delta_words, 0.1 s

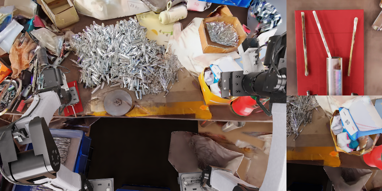R 278 525 263, -1 88 48, 100 -2 5, 92. L -328 808 326, -11 93 34, 95 0 32, 36. Camera 841, 0 92 39, 100 0 0

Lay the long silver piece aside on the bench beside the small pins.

L right 2 down 22 near 6 tipnear 3 tipright 1
